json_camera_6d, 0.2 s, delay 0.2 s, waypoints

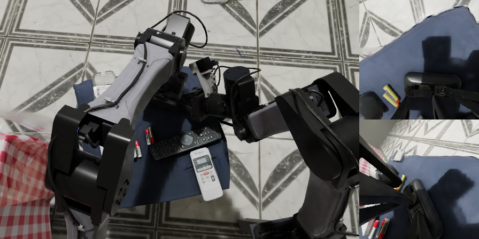R 0 -55 753, -85 -17 50, 53 -35 77, 0. L -44 -75 734, -9 18 98, 94 33 2, 32. Camera 716, 0 -31 -95
{"right": {"position": [0.000, -0.055, 0.753], "rotation": [-0.043, -0.923, -0.383, 0.530, -0.346, 0.774], "gripper": 0.000}, "left": {"position": [-0.044, -0.075, 0.734], "rotation": [0.317, -0.927, 0.200, 0.945, 0.328, 0.024], "gripper": 0.032}}

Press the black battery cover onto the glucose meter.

{"right": {"position": [0.001, -0.052, 0.756], "rotation": [-0.054, -0.934, -0.354, 0.536, -0.326, 0.778], "gripper": 0.000}, "left": {"position": [-0.043, -0.073, 0.736], "rotation": [0.319, -0.923, 0.216, 0.944, 0.329, 0.013], "gripper": 0.041}}
